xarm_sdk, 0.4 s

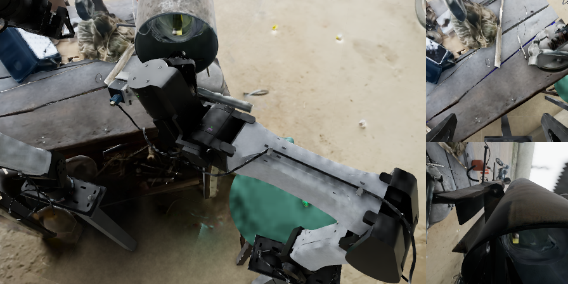R 225 34 343, 90 36 -24, 22 10 97, 23. L 270 355 300, 46 0 -89, -1 -100 -1, 95. Camera -151 -154 785, 46 14 -88, 30 -95 0
right.set_servo_cartesian([225.2, 33.7, 342.9, 104.0, 0.7, 111.9])
right.set_gripper_position(207)
left.set_servo_cartesian([269.7, 354.8, 300.2, -179.6, -27.5, -0.5])
left.set_gripper_position(850)

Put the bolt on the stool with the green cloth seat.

right.set_servo_cartesian([225.1, 34.3, 341.0, 104.2, 0.9, 112.0])
right.set_gripper_position(172)
